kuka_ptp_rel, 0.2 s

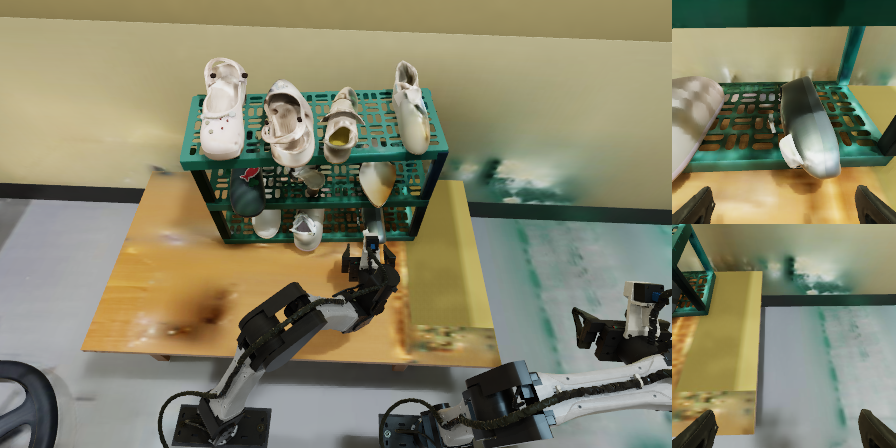R joints -81 90 98 -81 -55 -72, 185 -510 318, 83 -3 -55, -2 -100 3, 93. L joints -51 124 67 35 -52 -17, 428 -90 105, 97 5 -23, 5 -100 -1, 93. Camera -89 -14 998, 55 1 -83, 4 -100 2

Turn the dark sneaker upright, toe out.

L: PTP_REL {A1 -0.73, A2 3.35, A3 1.59, A4 2.90, A5 -1.07, A6 1.17}
